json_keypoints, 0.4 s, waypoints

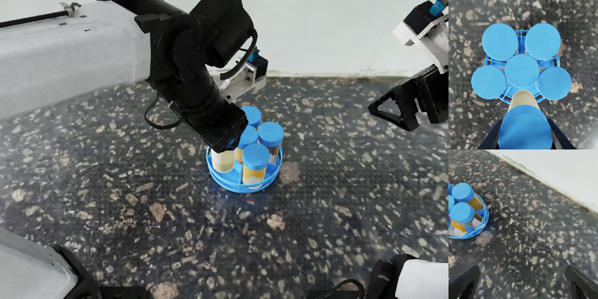R 285 -264 197, 54 39 -75, 58 -82 -1, 94. L 245 11 142, 22 -25 -94, -73 -69 1, 48. Camera -78 -1 547, 59 2 -81, 2 -100 -1
{"right": {"points": [219.9, -310.8, 286.7, 251.6, -217.6, 197.4, 317.5, -311.0, 196.4]}, "left": {"points": [218.5, 40.9, 255.5, 220.4, -12.0, 142.6, 269.6, 34.3, 141.9]}}

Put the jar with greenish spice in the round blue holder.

{"right": {"points": [220.2, -310.7, 286.9, 251.7, -217.4, 197.6, 317.7, -310.8, 196.5]}, "left": {"points": [219.0, 41.5, 250.6, 239.6, 1.0, 138.9, 256.4, 16.9, 138.7]}}
